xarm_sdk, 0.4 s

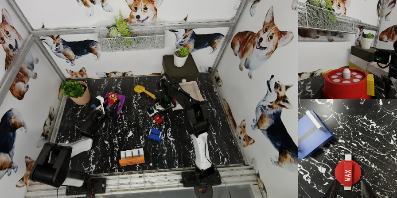R 370 -111 68, -20 32 -93, 86 51 0, 36. L 379 140 247, 81 -56 19, -58 -80 11, 56. Camera -110 -26 954, 56 -3 -83, -6 -100 -1
right.set_servo_cartesian([369.6, -111.0, 68.3, -179.8, -22.3, 120.9])
right.set_gripper_position(329)
left.set_servo_cartesian([379.3, 139.7, 247.0, 30.6, -77.1, 114.1])
left.set_gripper_position(509)

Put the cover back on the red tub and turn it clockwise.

right.set_servo_cartesian([366.3, -110.5, 31.1, -179.7, -23.0, 119.6])
right.set_gripper_position(323)
left.set_servo_cartesian([379.3, 139.8, 247.0, 30.6, -77.1, 114.0])
left.set_gripper_position(388)
